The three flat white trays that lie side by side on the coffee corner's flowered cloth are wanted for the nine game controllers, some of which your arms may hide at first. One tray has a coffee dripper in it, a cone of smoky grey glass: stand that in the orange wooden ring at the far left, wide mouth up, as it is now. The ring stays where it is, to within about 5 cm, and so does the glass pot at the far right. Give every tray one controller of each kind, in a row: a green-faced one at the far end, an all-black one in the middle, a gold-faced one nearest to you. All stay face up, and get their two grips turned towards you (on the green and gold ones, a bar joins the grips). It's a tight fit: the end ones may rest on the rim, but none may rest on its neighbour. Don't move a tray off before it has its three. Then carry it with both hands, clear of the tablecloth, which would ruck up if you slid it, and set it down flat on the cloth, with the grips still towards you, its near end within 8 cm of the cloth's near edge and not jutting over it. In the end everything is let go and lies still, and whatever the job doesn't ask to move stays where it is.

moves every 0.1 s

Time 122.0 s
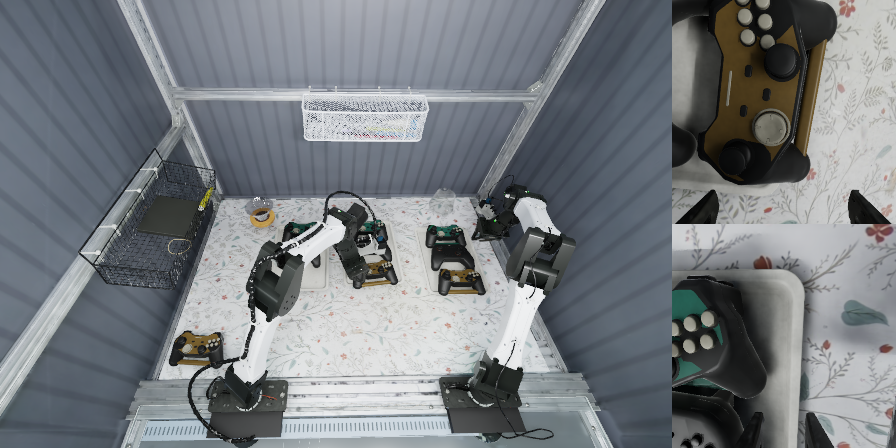C550 R632701406479596520598521503025 L519693364534594492533481407078

L463491494505469504500
L462495492504468505505
L461494491504468505505
L461493490505468504500
L460493489505468504500
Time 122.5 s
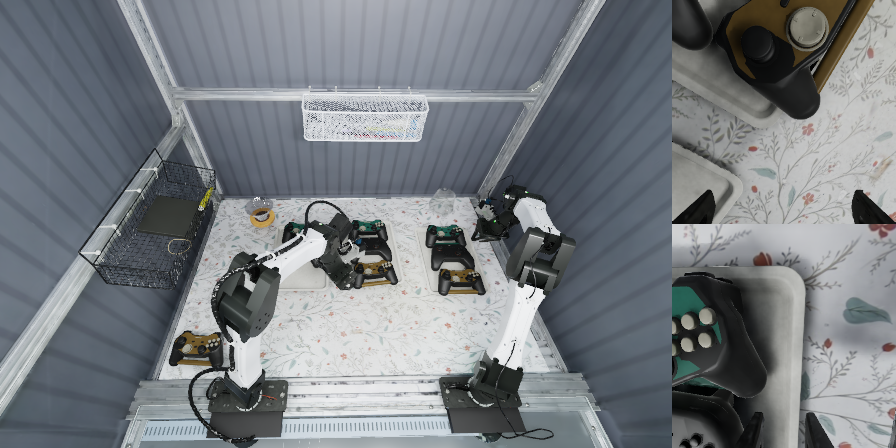C550 R632702406479596519598521503025 L506693356529596503564483425082

L459494489505468503500
L459496489505468503500
L458497488505468503500
L458498487506468503500
L458498486506468502505
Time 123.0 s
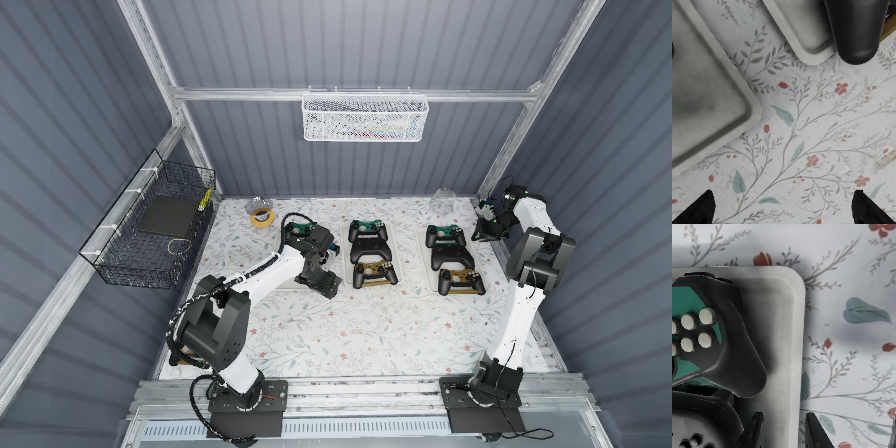C550 R632702406479596519598521503025 L492692348523596513587486452083

L457498486506468502505
L457498487506468501500
L457500486506468501500
L457501485506468501500
L457502484506468501500
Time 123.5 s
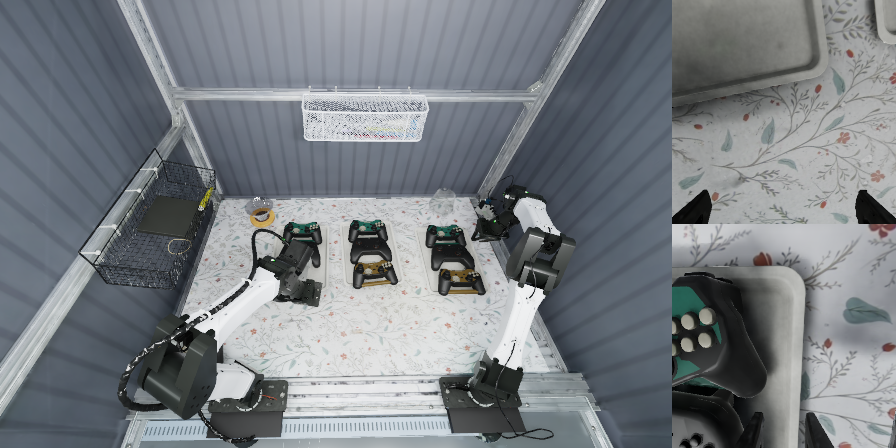C550 R632702406479596519598521503025 L478691341517596523598486486086

L456502483506468501500
L456502483506468500500
L455503481506469500500
L455504479505469500500
L455506477504470500505
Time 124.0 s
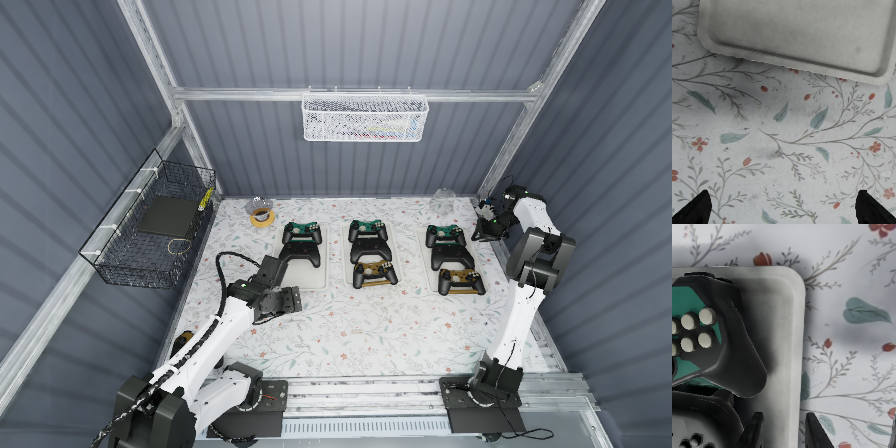C550 R632702406479596519598521503025 L464689334511593536596480522087

L455507477504470500505
L456508476504471499500
L457508476504471498500
L457508476504472497500
L459508476503474495500
